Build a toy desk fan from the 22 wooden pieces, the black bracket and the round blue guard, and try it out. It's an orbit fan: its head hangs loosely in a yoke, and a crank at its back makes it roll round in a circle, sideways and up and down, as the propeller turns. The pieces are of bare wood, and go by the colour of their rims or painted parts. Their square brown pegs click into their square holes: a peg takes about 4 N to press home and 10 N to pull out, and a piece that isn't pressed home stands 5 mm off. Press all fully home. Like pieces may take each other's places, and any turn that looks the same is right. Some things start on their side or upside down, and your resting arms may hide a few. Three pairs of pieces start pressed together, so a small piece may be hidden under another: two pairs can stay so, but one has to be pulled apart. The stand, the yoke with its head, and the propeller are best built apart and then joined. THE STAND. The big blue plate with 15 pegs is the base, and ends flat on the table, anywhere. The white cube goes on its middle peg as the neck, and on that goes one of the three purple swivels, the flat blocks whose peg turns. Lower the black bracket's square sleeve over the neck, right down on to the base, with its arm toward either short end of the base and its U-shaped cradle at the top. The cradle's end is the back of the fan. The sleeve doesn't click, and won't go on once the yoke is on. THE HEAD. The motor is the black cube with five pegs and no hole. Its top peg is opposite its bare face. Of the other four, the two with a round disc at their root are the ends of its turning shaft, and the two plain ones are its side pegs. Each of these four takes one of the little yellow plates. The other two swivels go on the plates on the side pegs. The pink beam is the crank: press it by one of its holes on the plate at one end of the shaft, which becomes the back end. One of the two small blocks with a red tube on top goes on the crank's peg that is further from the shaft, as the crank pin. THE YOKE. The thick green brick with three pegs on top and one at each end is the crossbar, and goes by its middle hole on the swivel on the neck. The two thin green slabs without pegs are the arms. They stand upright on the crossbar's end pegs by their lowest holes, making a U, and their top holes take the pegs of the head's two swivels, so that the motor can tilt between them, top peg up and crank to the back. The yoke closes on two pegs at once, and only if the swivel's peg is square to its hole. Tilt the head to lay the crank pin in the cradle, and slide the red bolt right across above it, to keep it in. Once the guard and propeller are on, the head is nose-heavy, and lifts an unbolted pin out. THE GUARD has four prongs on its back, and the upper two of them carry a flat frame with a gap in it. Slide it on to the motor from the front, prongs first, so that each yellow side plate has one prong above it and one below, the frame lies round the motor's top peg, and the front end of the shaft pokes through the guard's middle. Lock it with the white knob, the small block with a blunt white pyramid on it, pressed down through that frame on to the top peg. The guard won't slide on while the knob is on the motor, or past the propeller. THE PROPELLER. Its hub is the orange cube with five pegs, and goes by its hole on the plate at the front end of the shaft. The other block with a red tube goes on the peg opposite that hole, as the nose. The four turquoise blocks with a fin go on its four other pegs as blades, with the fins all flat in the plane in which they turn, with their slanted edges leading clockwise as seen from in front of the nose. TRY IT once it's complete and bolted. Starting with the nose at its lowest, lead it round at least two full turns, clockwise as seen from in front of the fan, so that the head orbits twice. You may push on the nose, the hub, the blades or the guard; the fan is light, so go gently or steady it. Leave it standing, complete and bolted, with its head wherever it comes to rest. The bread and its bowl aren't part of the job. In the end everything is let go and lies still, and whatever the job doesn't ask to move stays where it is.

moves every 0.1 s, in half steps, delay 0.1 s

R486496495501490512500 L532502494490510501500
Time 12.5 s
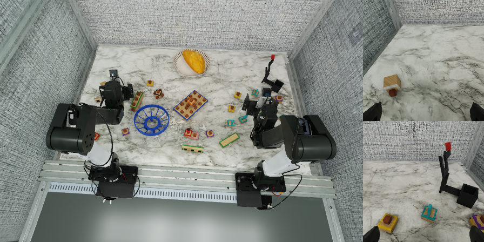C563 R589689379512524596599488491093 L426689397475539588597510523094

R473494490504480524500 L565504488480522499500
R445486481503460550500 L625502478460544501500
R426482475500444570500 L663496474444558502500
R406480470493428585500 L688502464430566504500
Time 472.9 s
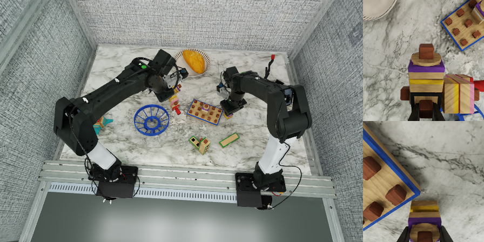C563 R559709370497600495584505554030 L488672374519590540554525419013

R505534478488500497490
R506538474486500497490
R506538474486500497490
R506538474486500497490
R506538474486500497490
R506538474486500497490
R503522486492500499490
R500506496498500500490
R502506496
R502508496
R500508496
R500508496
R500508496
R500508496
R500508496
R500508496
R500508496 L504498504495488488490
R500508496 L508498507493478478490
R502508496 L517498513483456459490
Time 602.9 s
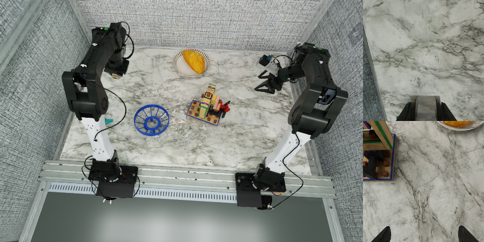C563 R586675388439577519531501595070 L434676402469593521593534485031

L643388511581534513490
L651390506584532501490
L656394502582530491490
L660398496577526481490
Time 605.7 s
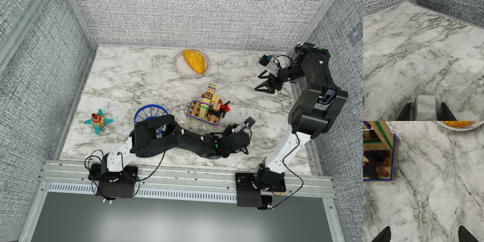C563 R586675388439577519531501595070 L569697343559541570574508433031

L522500505500500474490
L522500505500500474490
L524498504502500474490
L522498505502500474490
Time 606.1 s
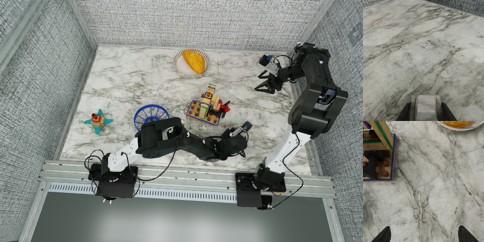C563 R586675388439577519531501595070 L569706343559541570574507433031

L522498505502500474490
L522490505502500474490
L522480505502500474490
L520478503501502478490
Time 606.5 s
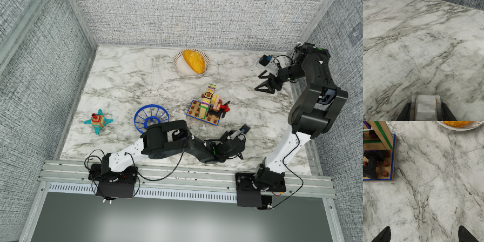C563 R586675388439577519531501595070 L570711343560539570574506433031

L516478503501502482490
L514478503499502484490
L514478503499502486490
L514478501499502486490
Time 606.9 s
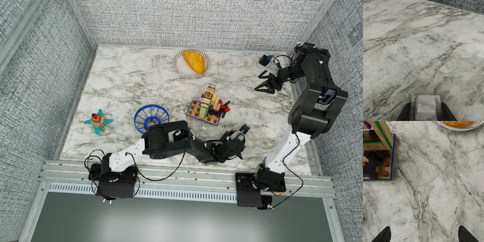C563 R586675388439577519531501595070 L570711343561538570575504433031

L514476503499502486490
L512478503499502486490
L510478503501500488490
L508478503501500490490
L504484506502498494490
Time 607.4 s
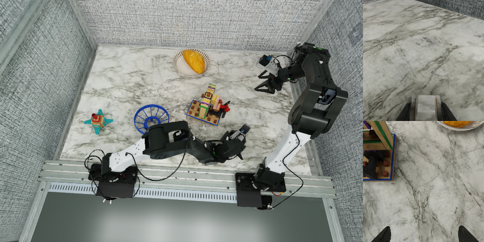C563 R586675388439577519531501595070 L571709343563535569574501432031

L502488504
L502492504
L502492504
L502492504
L502494502
L502492502
L502494502
L502494502
L502494502
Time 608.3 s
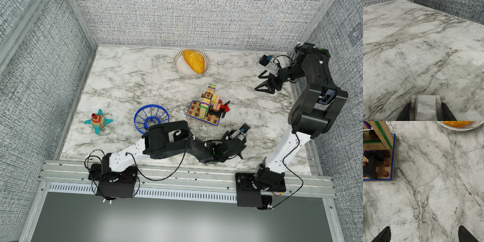C563 R586675388439577519531501595070 L572709343563534570574500433031

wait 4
L498506498
L498512498
L498514498
L498518498
L498522498
L500522498
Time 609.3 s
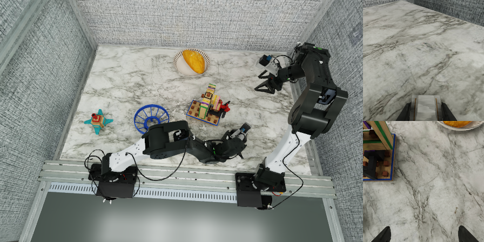C563 R586675388439577519531501595070 L572709344563534570574500433031

L500518498
L500512500500502498516
L502506500500502496516
L502506498500502498514
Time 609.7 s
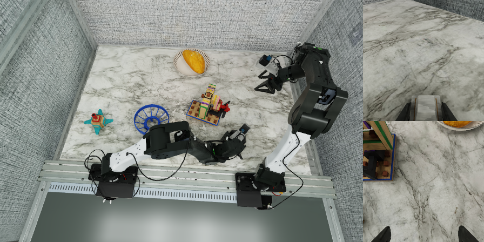C563 R586675388439577519531501595070 L572710344563535570574500433038

L500508498
L500510498
L500510498
L500510498
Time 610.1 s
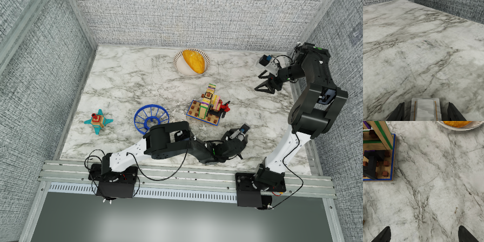C563 R586675388439577519531501595070 L572710344563534570574499433046

L500506498
hold
hold
hold
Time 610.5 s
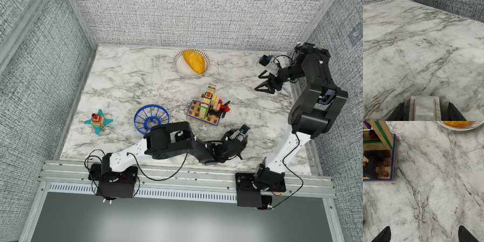C563 R586675388439577519531501595070 L572711344563534570574499433046

L494494494
L487484489
L477468477
L472444468
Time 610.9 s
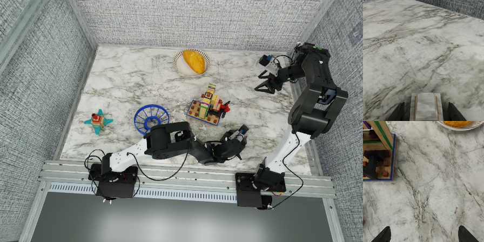C563 R586675388439577519531501595070 L570712343563535569574499433046

L482402473492498493500
L499360480483496483500
L504330502476494473500
L501324516472494470500
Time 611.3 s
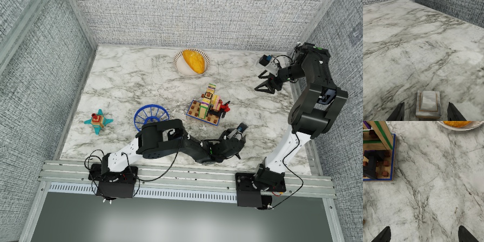C563 R586675388439577519531501595070 L568698341564536568575493434046

L490332529470494470500
L475344542468492472500
L459354549466492472500
L451358547466492472500
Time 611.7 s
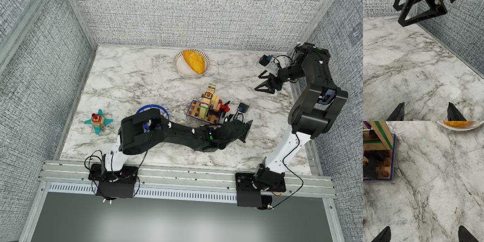C563 R586675388439577519531501595070 L566674349566534566575471440046

L437370554464492474500
L426382561460490476500
L410414572457488481500
L399442577453486485500
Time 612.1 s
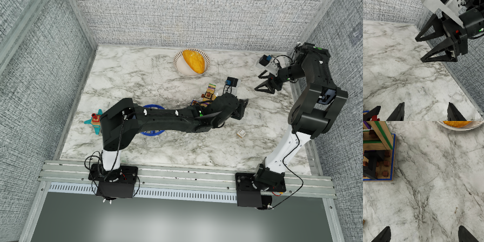C563 R586675388439577519531501595070 L556659360566536566574454450046

L390480573447484491500
L390504567443484494500
L389522557441482494500
L389528549439482494500
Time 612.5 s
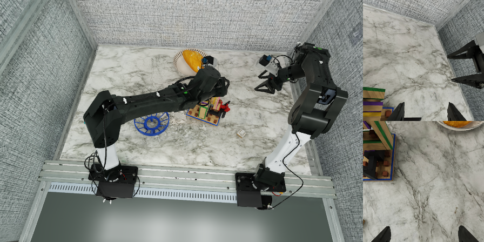C563 R586675388439577519531501595070 L536659380559552562577440477046

L386530537437480492500
L384532529435478490500
L379528518433474486494
L376524510433470484494
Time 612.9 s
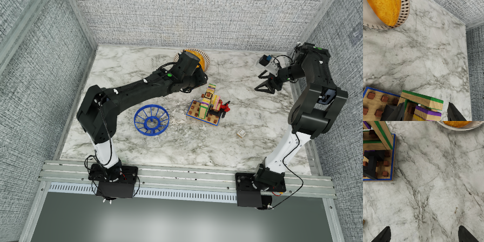C563 R586675388439577519531501595070 L516670392551569551577437509043

L376520498429466480494
L375516488426462479500
L384510475426460475495
L392506465424458473500
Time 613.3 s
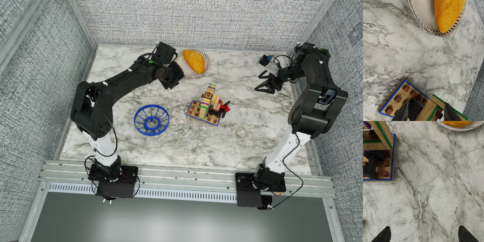C563 R586675388439577519531501595070 L493678397547581537565441548036

L407506450422456473495
L418506441420456473500
L433518428419454481500
L441530418415454487500
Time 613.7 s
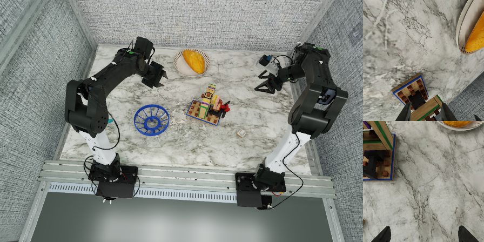C563 R586675388439577519531501595070 L476681394550584520542456580032

L446542407410454498500
L445546399408454506500
L452534405420460509495
L460520412432466508495
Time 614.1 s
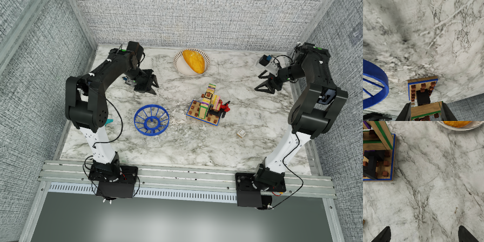C563 R586675388439577519531501595070 L468689387548588501523486596030

L478504431452478507500
L489498447466486504500
L497496458476492502500
L498494464480496501500
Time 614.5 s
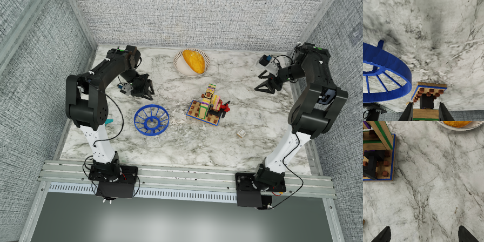C563 R586675388439577519531501595070 L464691381546588491513503599027

L498494466482498501500
L498494466482498501500
L498494472486498501500
L499494478490498501500
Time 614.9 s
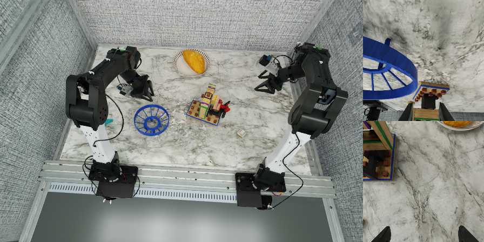C563 R586675388439577519531501595070 L464691379546588487512508599027

L499494486494500500500
L501494492
L502494498
L502496502
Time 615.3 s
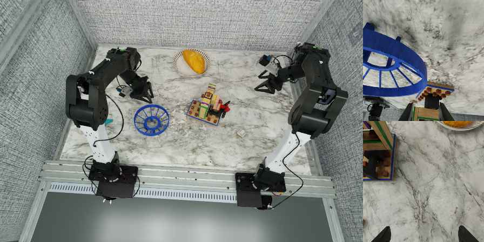C563 R586675388439577519531501595070 L464691377546588484511512599027

L502498502
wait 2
L506508500
L510520499
L514540497502498500500
L518560493
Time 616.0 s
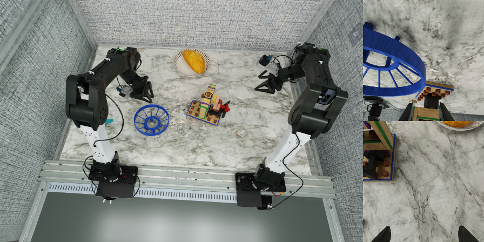C563 R586675388439577519531501595070 L464692377546588485511511599027

L518562495
L518552501504496498500
L512540507504496498500
L508534505
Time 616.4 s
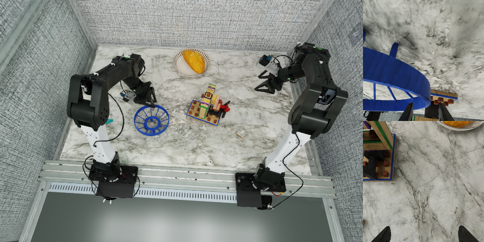C563 R586675388439577519531501595070 L467699375546587485510511599027

L506526506
L504524500
L504522496
L502520494
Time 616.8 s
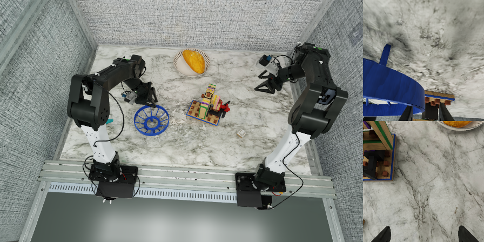C563 R586675388439577519531501595070 L467700376547587487509509599027

L502520494498500502473
L502520494498500502473
L500516494498500502492
L500516496
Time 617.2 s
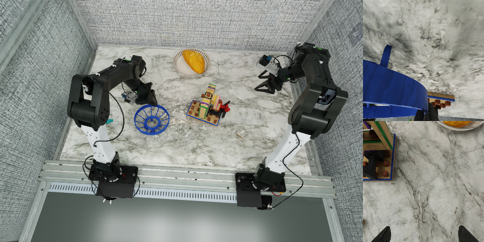C563 R586675388439577519531501595070 L467700376547587488509509599004

L500516496
L500516496
L500516494
L500514494
R473492490 L500500494
R447484481500498498500 L500486494
R401470460502498500500 L504442496506512498497
R366462448 L506396498514522493497
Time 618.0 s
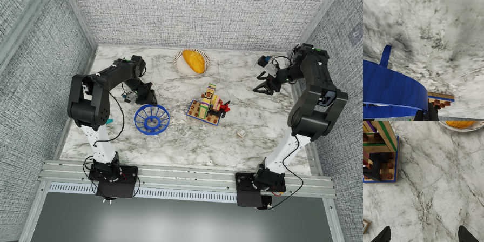C563 R582674386439577518531502595070 L467700376547587487509510599004

R353470431504502502500 L510382501537548484497
R357478431504506504500 L512384499554568474497
R368510448504510506500 L513408489566582472497
R372536470503512508500 L518424493574590471497
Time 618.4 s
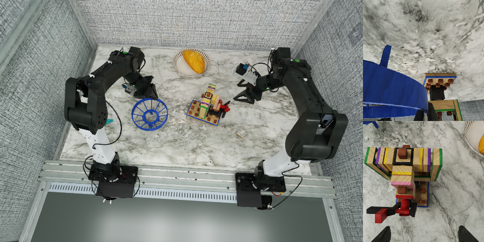C563 R553668368436575515525501597070 L470686377552585491534489593004

R410546506502514506500 L518436501582592471497
R446538533504516504500 L516446505588592470497
R481516549510516501500 L517454509592590472497
R495508542510512499500 L517456515598588472497
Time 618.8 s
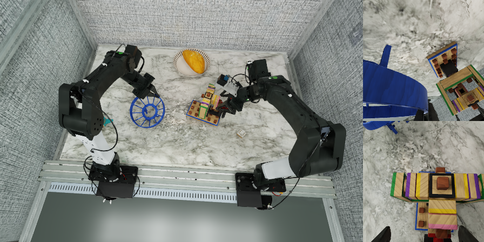C563 R541674365435574517528503596070 L474681376560580495565455561004

R498508530506506500500 L519458517605588473497
R497510522 L519458519609586473497
R497512518 L521460521613584475497
R497512516 L522460525615582477497
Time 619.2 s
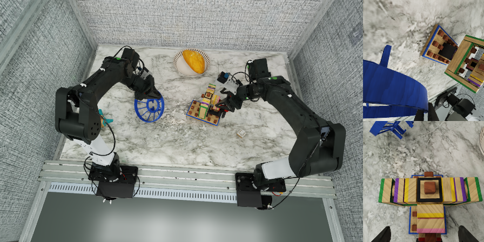C563 R541674367435573519530501596070 L477680376567574499573434516004

R497512514 L522464525619580476497
R499508508 L522464525623578476497
R498506504 L522468525625576478497
L522466527629574478497
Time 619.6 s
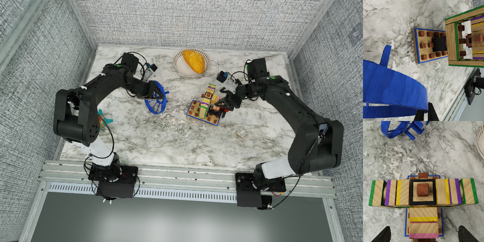C563 R541675369435573520530500595070 L480680375575566504562433459004

L524466529631572478497
L524468529633570478497
L524472527635568479497
L526478526637566479497
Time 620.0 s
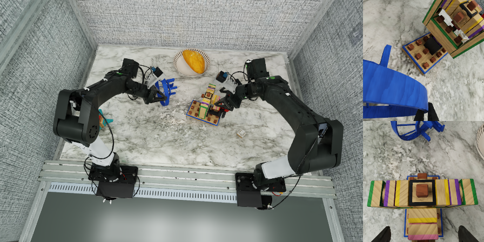C563 R541675369435573521530500595070 L484682374583555509531468411004

L526486524637564479497
L526492524637562479497
L525498522637558481497
L527498522639558481497
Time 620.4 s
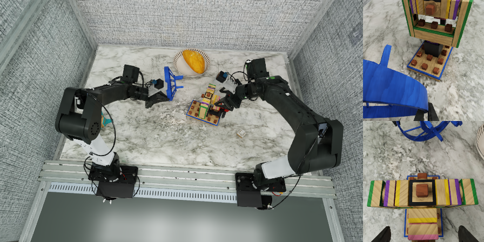C563 R541675369435573521530500595070 L486688374589544511503519402004

L527502520641556481497
L529504520641554479497
L529514516615542481497
L529520514591532484497
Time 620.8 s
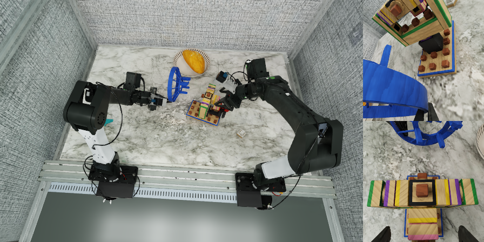C563 R541675369435573521530500595070 L488696375594533510484567427004

L521500515563520486497
L513480513545514487497
L509466513533510490497
L507468510525508490497
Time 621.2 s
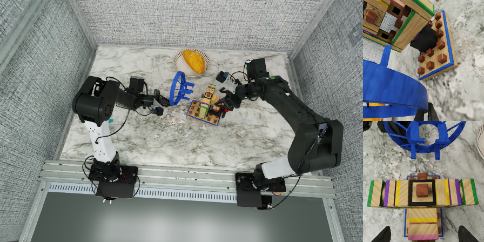C563 R541675369435573521530500595070 L490700375595528509482580443004

L504474506520506493497
L504474506516506493497
L502480504512504493497
L502484504508502495497
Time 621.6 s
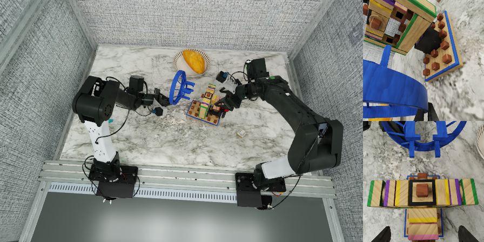C563 R541675369435573520530500595070 L490699376596526509483584448004

L502488504
L500492502
L500496502
L500496502
